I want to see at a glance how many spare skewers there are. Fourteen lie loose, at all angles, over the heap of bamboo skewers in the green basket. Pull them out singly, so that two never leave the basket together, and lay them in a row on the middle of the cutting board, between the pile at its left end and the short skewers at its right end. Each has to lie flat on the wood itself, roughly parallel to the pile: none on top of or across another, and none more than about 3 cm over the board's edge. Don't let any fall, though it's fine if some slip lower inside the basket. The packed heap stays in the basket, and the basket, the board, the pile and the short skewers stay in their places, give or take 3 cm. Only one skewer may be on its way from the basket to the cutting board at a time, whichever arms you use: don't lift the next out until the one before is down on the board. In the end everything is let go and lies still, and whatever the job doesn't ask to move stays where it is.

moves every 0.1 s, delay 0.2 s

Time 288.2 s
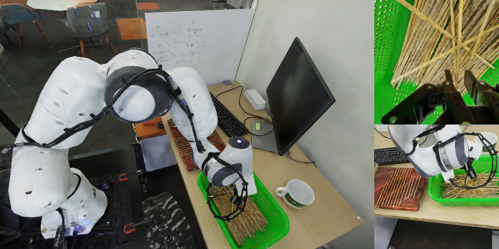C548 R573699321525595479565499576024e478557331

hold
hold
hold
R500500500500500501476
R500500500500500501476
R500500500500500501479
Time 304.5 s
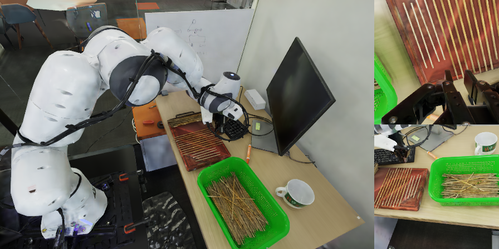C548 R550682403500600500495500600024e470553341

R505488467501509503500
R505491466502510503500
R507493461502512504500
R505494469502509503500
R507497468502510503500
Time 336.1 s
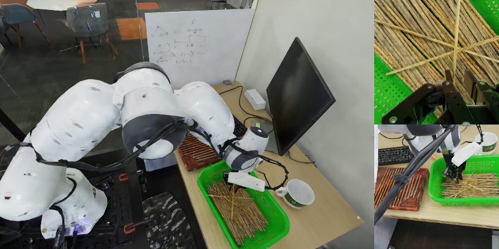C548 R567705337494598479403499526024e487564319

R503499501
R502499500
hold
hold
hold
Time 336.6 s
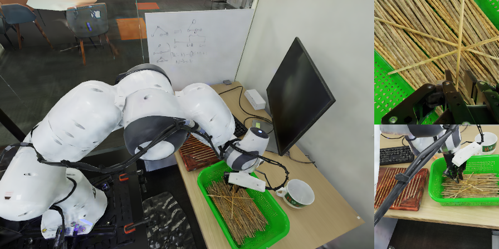C548 R568706337494598479403500526024e487565319

hold
R499500500500500500476
R499499500500500500476
R499499500500500500479
R499499500500500500488
hold
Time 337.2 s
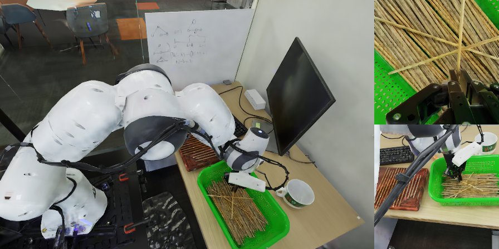C548 R568706337494598479403500526008e487565319

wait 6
R495495486
R491490473
R489488468
R489469475501502500497
R490452486502503499497
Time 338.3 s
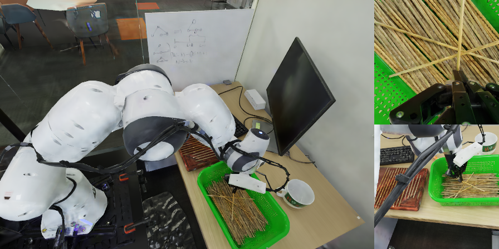C548 R568706334494597478404500527003e487564319

R490441502504509498497
R485438513505515498497
R480440519506521499497
R478444521506523499497
R477446521506524499497
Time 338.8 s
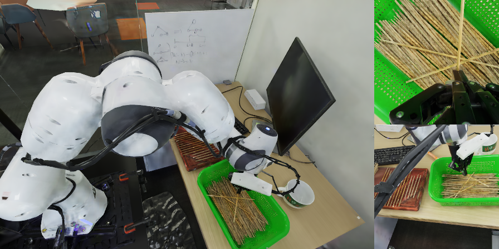C548 R569691330496598481407503537003e481555315

R478448520506525499497
R478448521506525499497
R478448521506525499497
R478448522506525499497
R478448522506525499497
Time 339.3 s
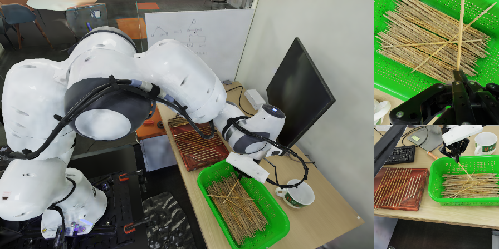C548 R566672337496599489422504563003e471545315

R478449522506525498497
R478449522506525498497
R478450522506525499497
R478450521506525499497
R481464515505517500497
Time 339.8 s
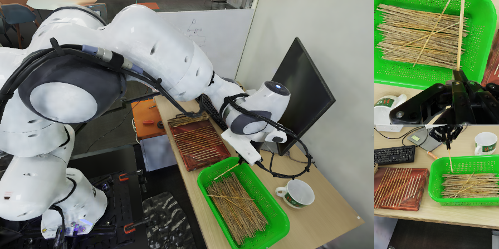C548 R564656344499600495443504582003e462537316

R484479509503510501497
R485492505502505502497
R487499503502503503497
R489501503502502503497
R490500504502501503497
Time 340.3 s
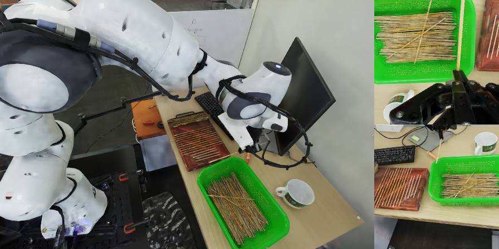C548 R561643349502600498461502592003e454533316

R492498503
R494497502
R496497500
R498498499
hold
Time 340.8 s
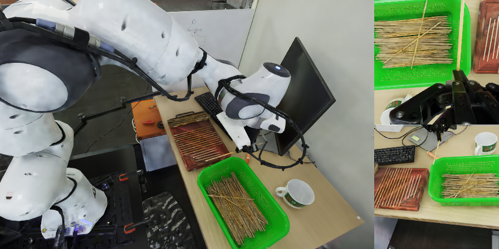C548 R559643350499600500463500593003e453533316

hold
hold
hold
hold
R497507513
R492514526
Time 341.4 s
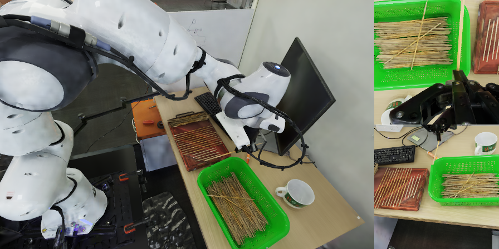C548 R558643350499600500463500593003e453532316

R488520537
R492519534
R494521536501502498497
R496524537501503497497
R496527541501503497497
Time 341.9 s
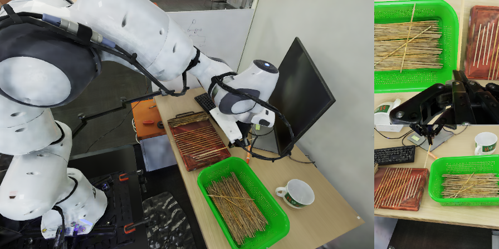C548 R553646358497600499460500592003e452532318

R498523534501503497497
R498524536500503497497
R498524537500503497497
R497526541500503497497
R499523534499502497497
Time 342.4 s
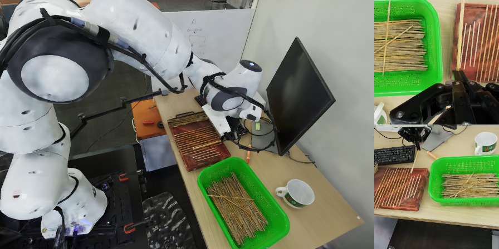C548 R548653370497600500460498592003e454534321

R499524534499502497497
R499524536499502497497
R499526541499502497497
R502522535500502497497
R502523538500502497497
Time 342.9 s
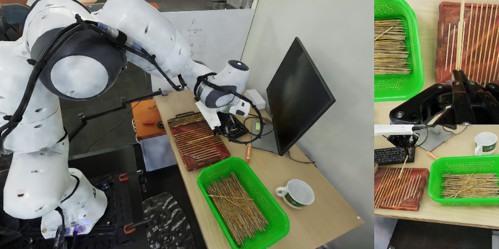C548 R543659381496600500460498592003e456536325

R503523540500502496497
R502525544500502496497
R503522539500502497497
R502524540500502497497
R503525542500502497497
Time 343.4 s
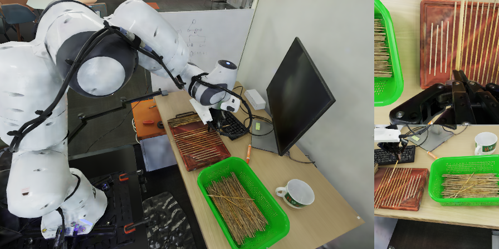C548 R537666394497600500460499592003e459539331

R502527546500502497497
R503523540500502497497
R503525541501502497497
R502526543501503497497
R501529546501503497497
